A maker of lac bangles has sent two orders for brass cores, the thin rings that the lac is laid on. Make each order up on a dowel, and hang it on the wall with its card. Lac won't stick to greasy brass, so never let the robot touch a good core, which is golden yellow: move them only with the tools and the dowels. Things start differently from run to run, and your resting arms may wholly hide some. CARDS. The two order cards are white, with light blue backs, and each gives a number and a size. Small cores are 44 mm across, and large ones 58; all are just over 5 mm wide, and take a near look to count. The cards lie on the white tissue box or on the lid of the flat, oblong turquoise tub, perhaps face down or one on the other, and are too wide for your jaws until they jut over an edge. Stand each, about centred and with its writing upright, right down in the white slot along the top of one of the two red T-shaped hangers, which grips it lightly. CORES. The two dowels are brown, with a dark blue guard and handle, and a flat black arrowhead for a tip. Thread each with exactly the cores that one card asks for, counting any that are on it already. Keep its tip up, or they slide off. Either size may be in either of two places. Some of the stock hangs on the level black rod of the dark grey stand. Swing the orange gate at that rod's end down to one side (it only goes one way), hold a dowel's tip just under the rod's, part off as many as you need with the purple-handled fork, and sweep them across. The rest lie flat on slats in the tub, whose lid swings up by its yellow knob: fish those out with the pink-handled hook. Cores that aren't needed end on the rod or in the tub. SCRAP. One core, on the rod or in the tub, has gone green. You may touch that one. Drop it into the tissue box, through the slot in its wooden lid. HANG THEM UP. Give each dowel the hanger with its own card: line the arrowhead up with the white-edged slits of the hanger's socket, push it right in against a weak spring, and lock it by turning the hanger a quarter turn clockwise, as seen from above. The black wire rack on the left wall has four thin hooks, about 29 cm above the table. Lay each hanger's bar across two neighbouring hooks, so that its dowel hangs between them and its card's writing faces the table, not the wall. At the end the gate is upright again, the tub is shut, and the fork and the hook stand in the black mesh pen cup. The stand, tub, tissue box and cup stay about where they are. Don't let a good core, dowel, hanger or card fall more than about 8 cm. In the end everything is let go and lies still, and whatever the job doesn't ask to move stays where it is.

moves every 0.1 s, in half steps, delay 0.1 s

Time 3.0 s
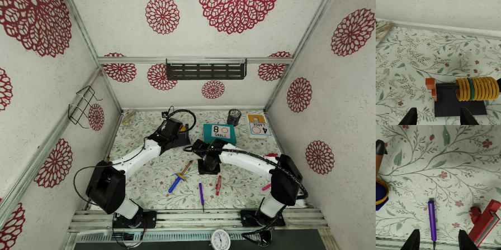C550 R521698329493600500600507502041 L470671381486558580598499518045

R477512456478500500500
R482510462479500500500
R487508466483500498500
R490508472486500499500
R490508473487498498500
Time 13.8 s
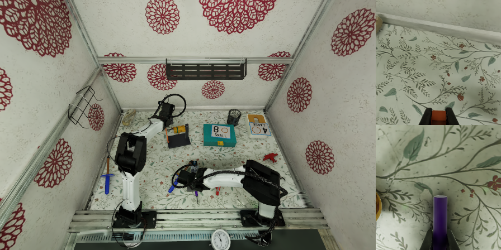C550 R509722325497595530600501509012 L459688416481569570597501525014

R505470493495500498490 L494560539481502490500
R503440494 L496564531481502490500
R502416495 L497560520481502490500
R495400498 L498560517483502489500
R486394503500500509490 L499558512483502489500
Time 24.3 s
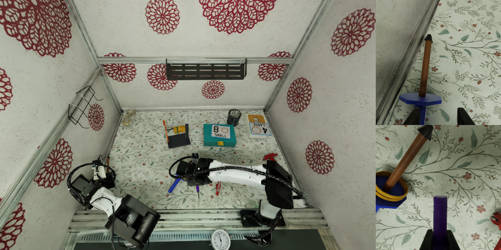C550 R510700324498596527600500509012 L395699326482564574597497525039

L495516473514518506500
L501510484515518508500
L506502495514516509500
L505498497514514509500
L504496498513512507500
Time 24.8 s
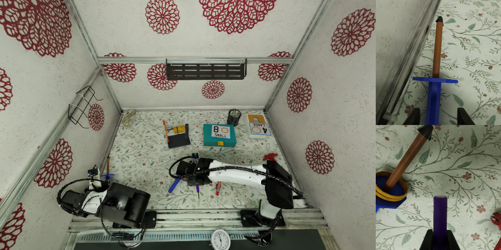C550 R510700324498596527600500509012 L391704320485562577597497522039

L502500495511508503500
L500498496511508503500
L497494495510508506500
L495492496512508505500
L495488498511506508500
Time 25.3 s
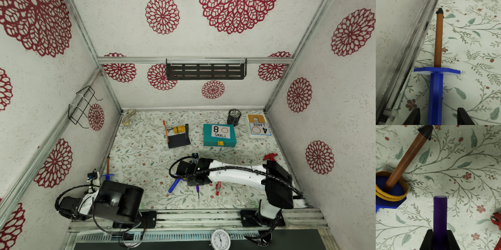C550 R510700324498596527600500509012 L391707317486562577598496520039

L496484505511506508500
L499482507510506506500
L500484509512506505500
L500484509511504503500
L500484509511504503500
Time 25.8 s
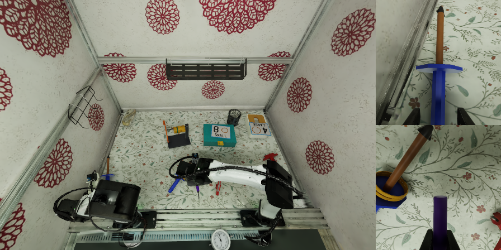C550 R510700324498596527600500509012 L390707316487561578598498519039

L499486507509502504500
L497488504506502503500
L496492502
L496496502
hold
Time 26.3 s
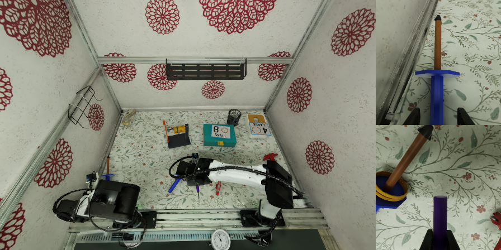C550 R510700324498596527600500509012 L390705317487557581599498517039

hold
hold
L500500500493500499500
L500500500486500499500
L499498498470498495500
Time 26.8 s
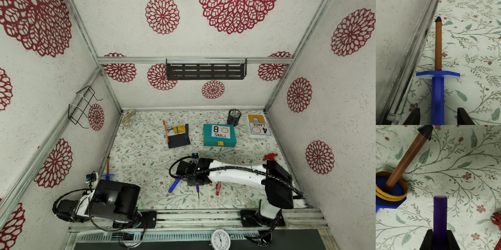C550 R510700324498596527600500509012 L390704317487557581599499517039

L502504495456496489500
L503510489445494486504
L507516483439490483500
L510522477435486480505
L510522472433486481500
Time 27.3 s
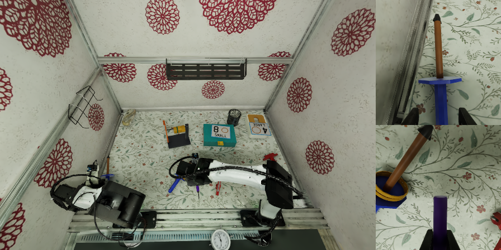C550 R510700324498596527600500509012 L389700320490576565599502512043

L508524469433484481500
L507528467434484483500
L508536469448484487500
L506542472459486490500
L502554478471488493500
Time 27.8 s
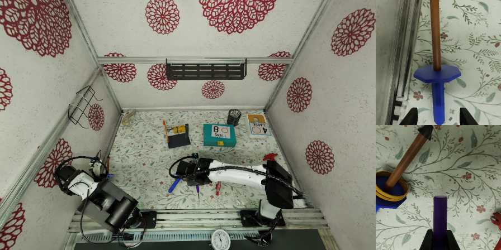C550 R510700324498596527600500509012 L390702321494590542599500514044

L499560489479490495500
L496550493486492499500
L497548495489492501500
L495544496490494503500
L496544497490494503500
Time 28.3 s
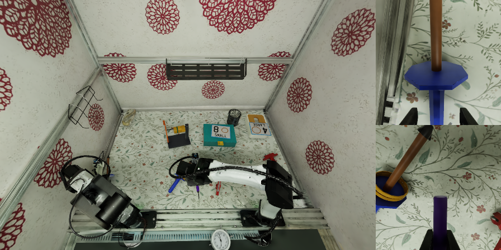C550 R510700324498596527600500509012 L390709321496593536599498517044

L497542495489496501500
L499538494491496500500
L498536492491496500500
L503536492491496500500
L503536492491496500500
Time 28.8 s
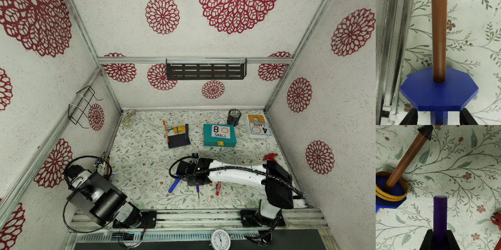C550 R510700324498596527600500509012 L389713323496593536599498517044

L504532491491496500500
L503526489491494500500
L504522486489494501500
L505520484488496499500
L507520483488496499500
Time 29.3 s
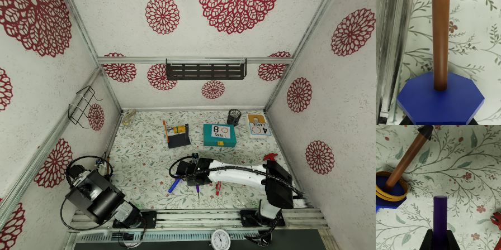C550 R510700324498596527600500509012 L388715324495593537599499517044

L507520483490496498500
L508518485490496498500
L504512491493498499500
L500504496
hold
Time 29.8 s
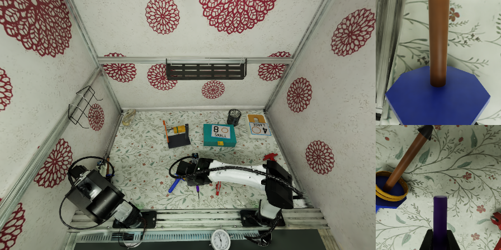C550 R510700324498596527600500509012 L389717322495595532598499519044

hold
hold
hold
R494490514507498501490 L500500500502500499460
R490482528513498502490 L500500500502500499460
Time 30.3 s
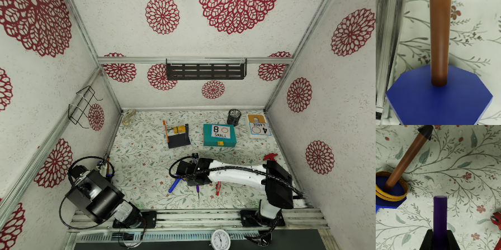C550 R510700324498596527600500509012 L389717322494595531598500519034

R481466553523498506490 L501500502502500499477
R472452576533498507490 L502498504502500499482
R469446587538498507490 L501498502502500499482
R468444589542496507490 L501500502502500499482
R469444591542496507490
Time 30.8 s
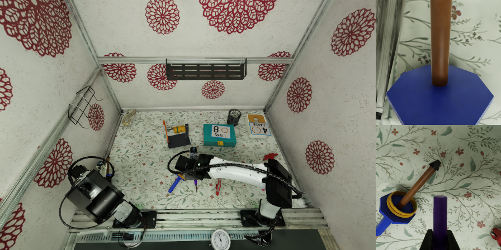C550 R507695333494592538599502510012 L389717322494595531598500519019

R469444591544496506490
R464440594545496508490
R462436595545496508490
R462434595545496508490
R462430595546498510490 L503486501
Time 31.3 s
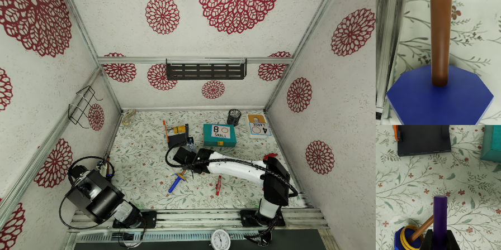C550 R502687348490581557599502514012 L389717322494595531598500519019

R462430595546498510490 L501472502
R461428593547498512490 L501462502
R457418606552496513490 L505424509503502501490
R452408618558496515490 L507392517508504503490
R451404616558496515490 L526400532517508502490
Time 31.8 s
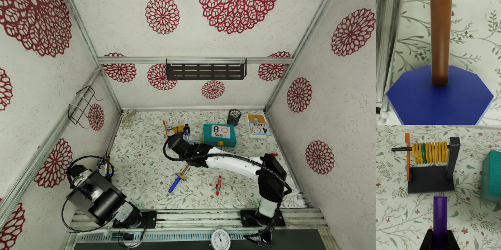C550 R496678364486566574599502517012 L390713322496595532598498518019

R450404608556496516490 L549428542521512498490
R455406594553496515490 L568460543522516491490
R457406590551498516490 L574474547524516490490
R460404591550498517490 L574478551527516490490
R461404589550498517490 L571476558530516493490
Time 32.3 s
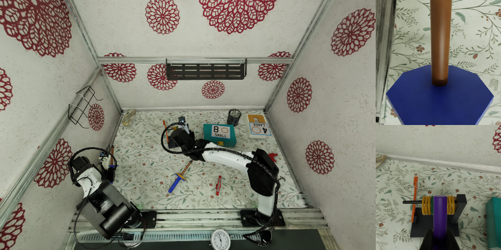C550 R489668383480542589598500521012 L401702330503589545600494507019

R463402588550498517490 L561470565537514497490
R463402585550498519490 L559468569539514497490
R464402582549496520490 L555466570540514499490
R468406576548496518490 L555464575540514499490
R468408571546494519490 L555460579542514498490
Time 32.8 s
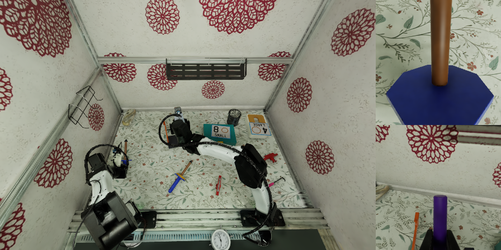C550 R484659398478521595598499522012 L415701338512581557599489494019

R467414562543492518490 L554458578543512500490
R473434544538492516490 L553456578545512499490
R480452526530492514490 L554452580547512500490
R482466514527494513490 L550450582547512500490
R486478503520494512490 L552448586549512499490
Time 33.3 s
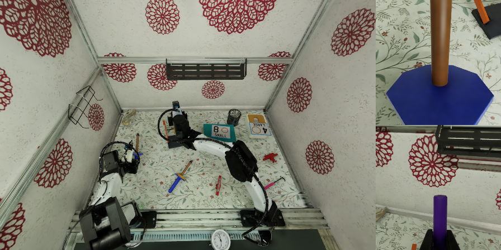C550 R480654408477504597597499523012 L429701349523569568597487480019

R489488497517494511490 L553448587548512497490
R495496491513494511490 L551446584548512497490
R495500491510496511490 L552440586551512498490
R494500492509496509490 L555436587554512499490
R494492492509496509490 L555434587554512499490
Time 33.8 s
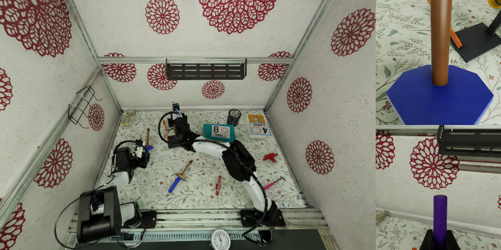C550 R480656408477499597597499523012 L442700360534556576593487467019

R491492491508496507490 L546434580554510499490
R492496493505496506490 L534430573551506498490
R492494493505496506490 L527430565547502500490
R492494493505496506490 L521432557543502500490
R492494493505496506490 L516436552538500500490
